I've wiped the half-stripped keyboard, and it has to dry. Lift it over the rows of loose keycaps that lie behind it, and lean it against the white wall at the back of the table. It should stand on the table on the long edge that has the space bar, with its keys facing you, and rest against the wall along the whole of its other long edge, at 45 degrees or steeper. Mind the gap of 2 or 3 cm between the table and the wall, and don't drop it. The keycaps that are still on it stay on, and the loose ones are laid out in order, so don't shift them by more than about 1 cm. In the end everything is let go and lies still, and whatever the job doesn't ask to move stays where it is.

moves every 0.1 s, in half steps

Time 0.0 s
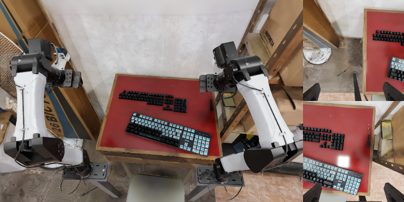C555 R561646364501589545600501496095 L412643375504588548600500493095

R498518486496502502500 L522518502495504498460
R497538471493504503500 L546538501490506497460
R496554458491506506500 L564554502485508495460
R493550455495508509500 L568556503485506495479
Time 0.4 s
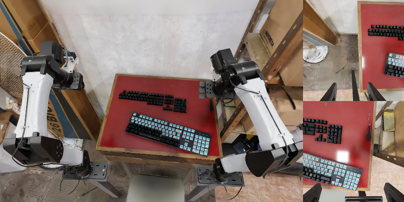C555 R562654359501593537600501494095 L420650375508590542599498487042

R492542460497510510500 L564552504487504494489
R491528473501508508500 L548540506492500497500
R490532476499510509500 L546542507490500496500
R491538473499510509500 L551544508490500496500
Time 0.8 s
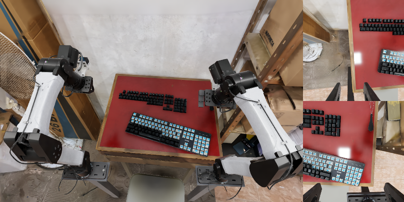C555 R561661353500594533599503490095 L429657375511593536598495483036

R492548464495510509500 L561554508487504494500
R491536473499508507500 L550546506490502496500
R489534474499508509500 L550546506490502496500
R489540474497508510500 L553546504490502496500
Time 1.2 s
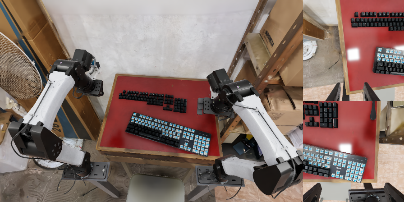C555 R561669347499596529599505487095 L438665376514595529598492479036

R492550464495510509500 L564556504487504494500
R491538473497508508500 L549546504488502496500
R492540475497508508500 L549548504487502494500
R492542475497510510500 L555548503489504494500
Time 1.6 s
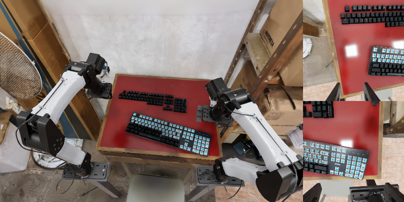C555 R560677342498597524598507483095 L446674377516596523597490477036

R491554467495510509500 L567560501484506492500
R491540473497508508500 L556550499486504493500
R491540478497508508500 L554550500486504493500
R491546478497510508500 L556552499486504493500
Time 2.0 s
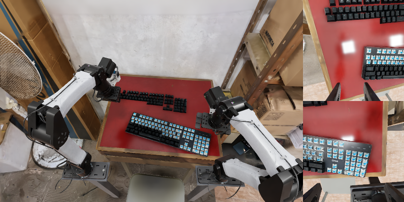C555 R560684337496598520597508479095 L454681377518597516596487474036

R491558471495510509500 L564562498484508492500
R491544478497508508500 L552554496484506493500
R491544482497508508500 L549556498484506493500
R491546484497508508500 L549554498486506493500
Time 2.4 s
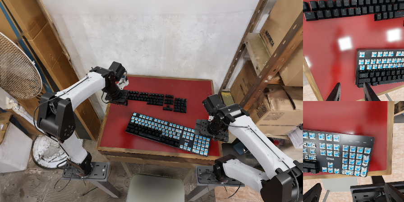C555 R560693332495599515596509474095 L463691378521597508594482470036

R492552480495508509500 L550558495484506493500
R492546481497508508500 L546556492484506493500
R491526493500506506500 L531536492489504494500
R493522499502504506500 L523530493490502496500
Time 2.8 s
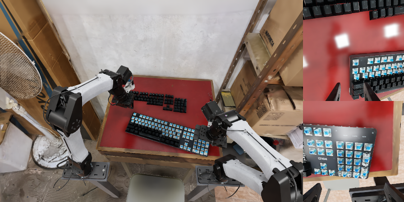C555 R559700328493599511595510471095 L469699378523597503592479468036

R494520500500504504500 L518528491490502496500
R497524497 L516532491488502496500
R497522497 L514532488488504498500
R497520499499504503500 L512528487490504497500
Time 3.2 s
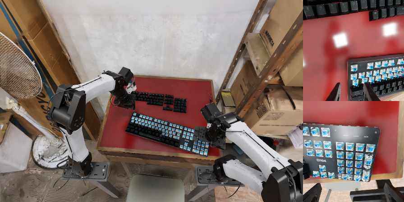C555 R559704328492599511595511470095 L471703378525597500592477468036

R497520499 L511524485490504497500
R497518499497504503500 L510522487490504497500
R498518496 L510524487490504497500
R498516496 L509522485491504499500
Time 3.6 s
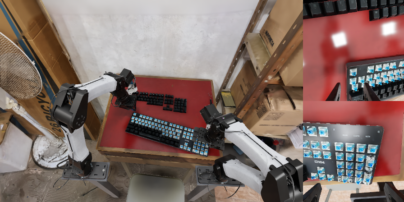C555 R558706328491599510595512470095 L472706379526597499591475468036

R501512497 L507516486491504499500
R502508499 L505510485492504501500
R502504499 L503508486492502501500
R501504497 L503506486494504500500
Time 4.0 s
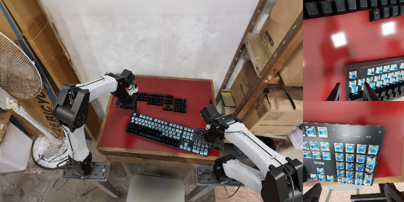C555 R558707328490599510595512470095 L472707379526597498591475468036

R501504497 L503504486494502500500
R503504497 L504504488494502500500
R501504497 L500504489494502500500
R501504497 L499502492
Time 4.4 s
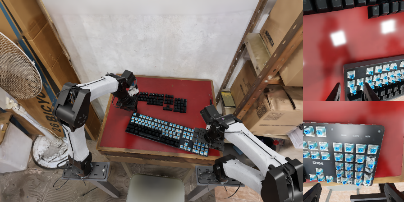C555 R558707327490599509594512469095 L473708377526596496591474467036

L498498496
hold
hold
L500496504
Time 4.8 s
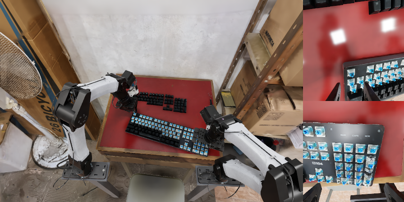C555 R558707327490599509594512469095 L473708376526596494591474467036

L502496504
L502496504
L500496504
L502496504
L502496504
L502498504
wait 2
R500514500 L503508501
R501526502 L503514501
R501532502 L503520501
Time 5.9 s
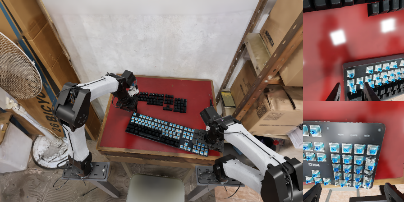C555 R559710326491599508594511469095 L473708377526596495591474467036

R499528507 L504524498
R497516510 L500524496
R497514510 L499530492
R499514509 L498534490
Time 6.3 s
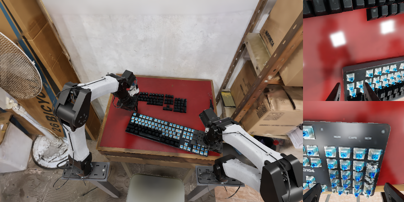C555 R558713327491599509594512469095 L474709378527596497590473467036

R500516504 L497538488
R500518504 L497538488
R499516507 L497538488
R499512507 L498530490
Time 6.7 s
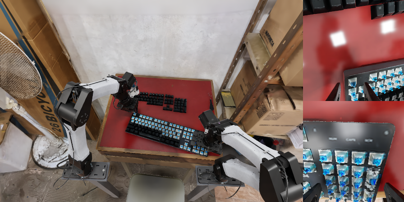C555 R558716327491599508594511469095 L474712378527596496591474467036

R499504507 L498524490
R498500505 L498520490
L498520490
L497520488
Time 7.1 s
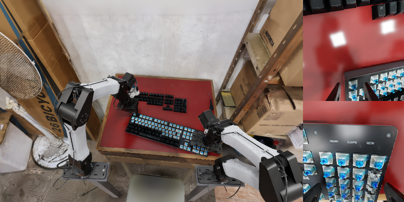C555 R558717327490599509594512469095 L474713378527596496590473467036

L496516491
L498510494
hold
hold
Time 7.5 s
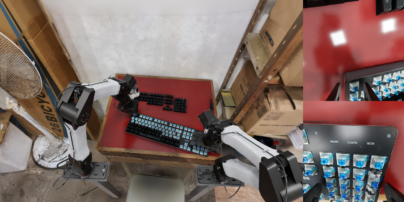C555 R558716327490599509594512469095 L473715377526596495591474467036

hold
hold
R501500502500500500460 L499500498500500500464
R501500502500500500460 L499500498500500500464
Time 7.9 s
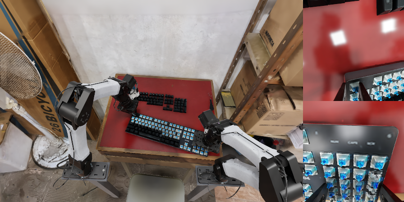C555 R558716327490599509594512469076 L473715377526596495591474467020

R500500500500500500460 L499500498500500500481
R500500500500500500460 L499500498500500500481
R500500500500500500460 L499500498500500500481
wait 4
R500488500 L499486498
R500474500504500498490 L499472498504500498490
R501448502511500495490 L500442500511500495490
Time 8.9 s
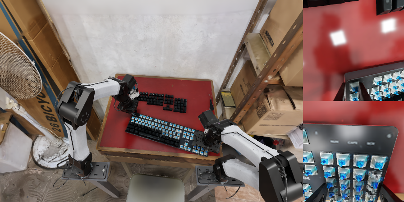C555 R558716327490599509594512468077 L474715377526596495591473467021

R503422507519500494490 L502412504519500492490
R504400520530500490490 L502378514530500490490
R506390536539498489490 L502358525539498489490
R505416533531500492490 L500390522531498492490
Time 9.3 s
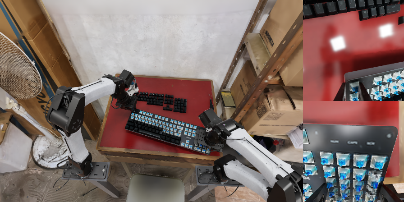C555 R559705327494598519595511470077 L474702377530595505590473464021

R504444526522500495490 L501426519521498494490
R503468518514500497490 L502454516514500497490
R502474516512500497490 L504462516512500497490
R502474516512500497490 L502462516512500497490
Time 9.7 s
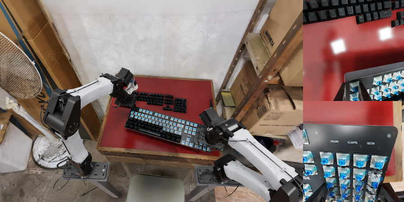C555 R559703328495598522595511470077 L474699377531595507589473464021

R503474518512500497490 L502462516512500497490
R501476519512500497490 L504464516512500497490
R501480519510500498490 L503468514512500497490
R502488514508500499490 L501480508508500499490
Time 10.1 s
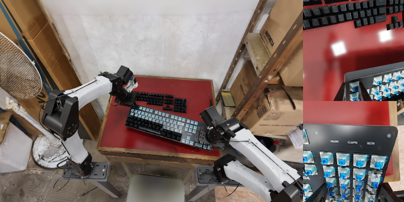C555 R559700329496597525595512471077 L474695378532594511589474463021

R499496509 L500492504
R500500504
R500502504
R500502504
R500502504
R500502504
R500502504
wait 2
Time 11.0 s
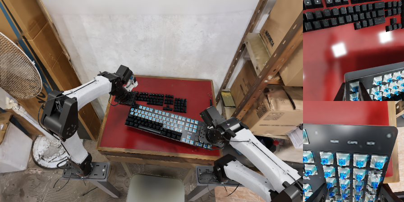C555 R559699330496596526595512471077 L474695379532594512589474463021

hold
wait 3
R499494529508496499490 L501490519506500498490
R498484559518492497490 L502480538513498495490
R498480565521490498490 L504480542513498495490
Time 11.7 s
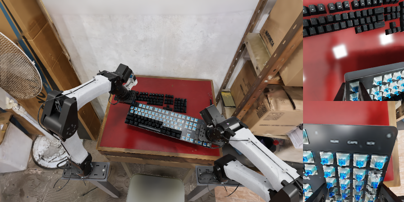C555 R559699334496595530595512472077 L474693382532593516589476462021

R500472580526490496490 L505476554517498493490
R501462588528490495490 L510470561520498490490
R504460589527490493490 L513470564520498490490
R507458597529490492490 L516472571523498487490
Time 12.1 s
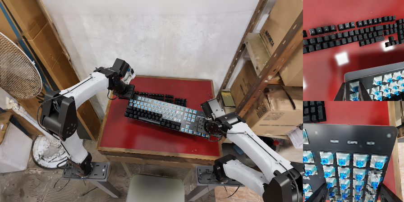C555 R559697345497592539596513476077 L473687390533591526590478463021

R506458599531490492490 L517474575523500487490
R506456605533490491490 L520474581524500486490
R503460581527492493490 L519482563521500487490
R503456587530492494490 L520478565523500487490
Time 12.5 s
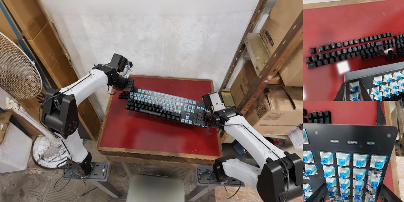C555 R561695356499588548597513479077 L473684399535587535590479462021

R503454594532492494490 L518474570525500488490
R503450609536490494490 L518468581529498486490
R502450596535492495490 L519470574525500488490
R504448600536492494490 L520468576529500486490
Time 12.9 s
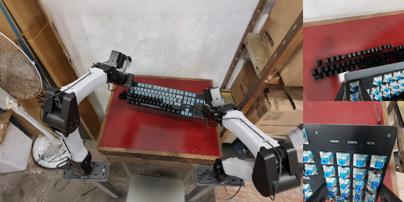C555 R562693367500583556598512482077 L473681406536582544590480462021

R503444604538492493490 L518468581531498485490
R503442620543490494490 L517466590533498485490
R502442605539490495490 L518466581531498485490
R502440607541490494490 L519462583533498486490
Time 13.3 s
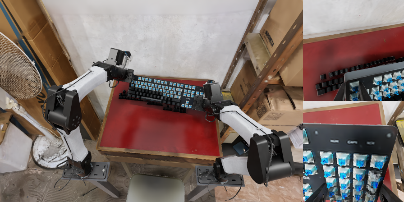C555 R563693378501577563598511485076 L473679414538577552591482462021

R502436611543490494490 L516460586535498486490
R502436622547490494490 L515458595539496484490
R499438604541490494490 L515462580533498486490
R501436603543490495490 L515458580535496486490
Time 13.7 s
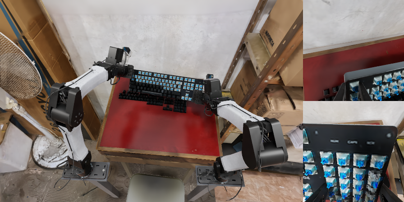C555 R564692391502569572599509488076 L473677424538569561591483462020

R501430610545488495490 L514452583538496487490
R502428622548488496490 L514448594543496485490
R501432629550488495490 L512454599545494484490
R501434631552488494490 L512456599548494485490
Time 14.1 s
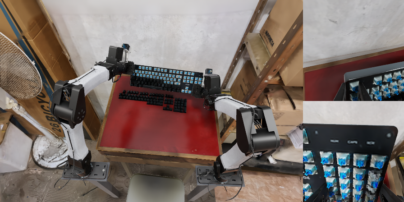C555 R566692404501561580599508492076 L473676433538561569592485463020

R501436618550488495490 L512454592546496486490
R502440618552488494490 L513456590548496485490
R502440618552488496490 L513456590549496487490
R500438601548490496490 L513454579544496486490
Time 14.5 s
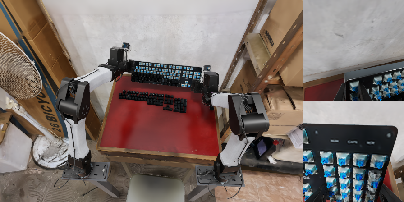C555 R567695418500551586600507496076 L473678442537552577592488463020

R501444599546490496490 L509462576544496486490
R503448598546490496490 L511466575544496486490
R503458598543490495490 L510476572542498487490
R503470587540490497490 L509488565539498489490
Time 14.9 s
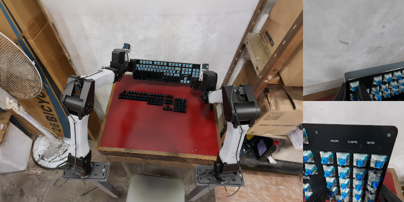C555 R568700428499544590600506498076 L473682449536545581593489464020

R501468571533492497490 L511486558532500489490
R502462564529494497490 L511482554527500491490
R502454558527494498490 L510474552527502491490
R500452554527494498490 L510470550527502491490
